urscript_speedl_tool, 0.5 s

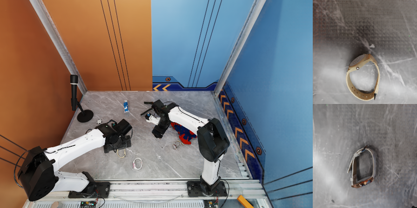R 30 758 437, -17 98 10, 49 -1 87, 89. L -207 759 337, -7 97 23, 96 1 26, 97. Camera 855, 1 75 66, 100 -1 0

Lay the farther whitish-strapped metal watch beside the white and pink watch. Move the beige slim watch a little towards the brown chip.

speedl(in_tool([0.000, 0.000, -0.002, 0.00, 0.00, 0.00]), a=5) # right
rq_move(25) # right
speedl(in_tool([0.000, 0.000, 0.000, 0.00, 0.00, 0.01]), a=5) # left
rq_move(3) # left
